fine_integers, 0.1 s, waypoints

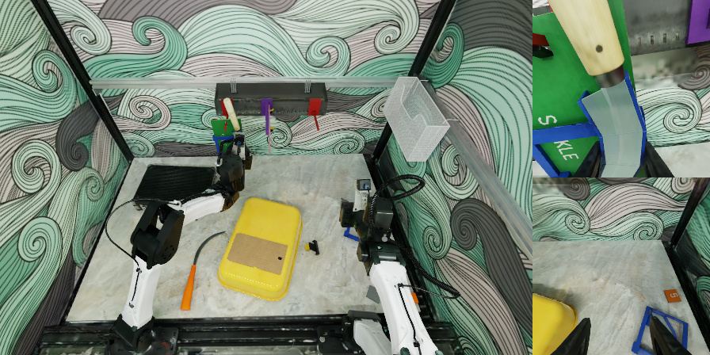R 339 -323 233, 91 1 -42, 1 -100 1, 51. L 586 43 243, 100 2 1, 2 -99 -16, 35. Camera -126 -55 908, 64 0 -77, -1 -100 0
33870,-32317,23317,26440,271,16904,5079,58607,4342,24258,-21182,1513,-21426,3490

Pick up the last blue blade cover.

33835,-32274,23324,26428,148,16847,5178,58881,4360,24492,-21022,1697,-21478,0
